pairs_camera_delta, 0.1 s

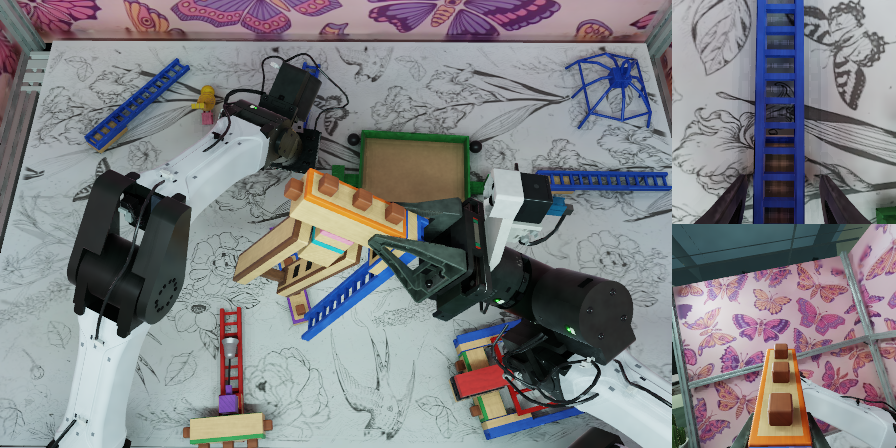R 42 3 509, -86 -36 -36, 7 -79 61, 31. L -74 -118 974, 7 -2 100, 99 15 -7, 54. Camera 866, 0 -40 -92

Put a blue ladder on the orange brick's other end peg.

R: position x=+0 y=+0 z=+0 grip=-31 | L: grip=-3
